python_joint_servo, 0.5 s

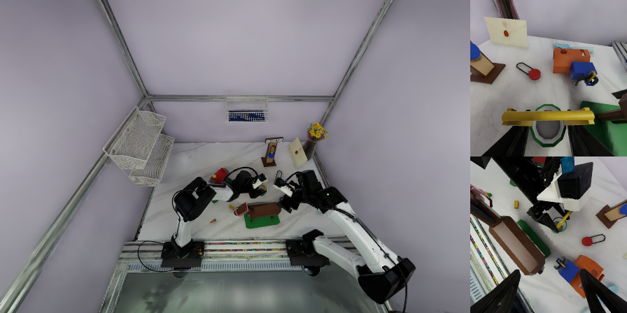R joints 22 52 52 -58 -14 -32, 197 -180 190, 38 41 -83, 83 -55 11, 85. L joints -46 113 58 25 24 13, 300 -111 88, 25 -85 -46, -96 -28 0, 52. Camera -125 63 892, 63 -2 -77, -1 -100 1
right.servo_j([0.384, 0.908, 0.902, -1.006, -0.247, -0.567])
right.gripper.move(0.085)
left.servo_j([-0.803, 1.979, 1.004, 0.443, 0.415, 0.231])
left.gripper.move(0.052)

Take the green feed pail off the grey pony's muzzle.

left.servo_j([-0.802, 2.006, 0.994, 0.477, 0.412, 0.232])
left.gripper.move(0.012)
